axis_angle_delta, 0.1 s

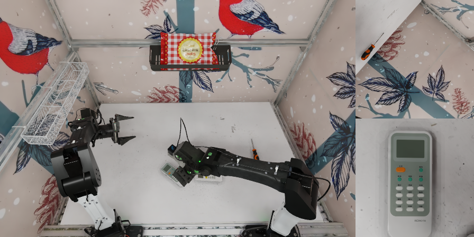R 226 45 121, 30 34 -89, 76 -65 1, 79. L 391 269 208, 37 -89 -26, 65 5 76, 83. Camera -126 70 885, 64 -1 -77, -1 -100 0

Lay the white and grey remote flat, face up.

right position: 0.0 0.1 0.4; rotation: 0.92 0.33 0.21 0.9; gripper: 8.0
left position: -0.8 -0.6 -0.5; rotation: -0.66 0.74 -0.10 6.1; gripper: 8.4
